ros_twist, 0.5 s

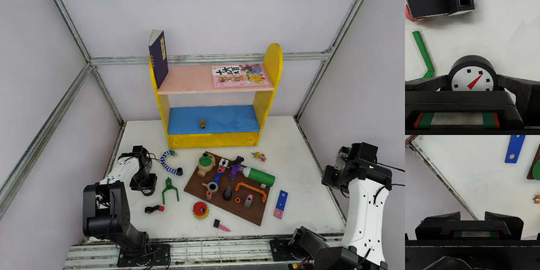R 188 -425 220, 35 -24 -91, 49 87 -4, 40. L 261 322 56, -1 1 -100, 5 100 1, 57. Camera -118 62 877, 65 -1 -76, -3 -100 -2

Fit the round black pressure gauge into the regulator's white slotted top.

right_twist: {linear: {x: 0.005, y: 0.018, z: 0.019}, angular: {x: 0.00, y: 0.00, z: 0.08}}
right_gripper: {position: 0.054}
left_twist: {linear: {x: -0.014, y: -0.003, z: 0.021}, angular: {x: -0.03, y: -0.03, z: 0.07}}
left_gripper: {position: 0.046}
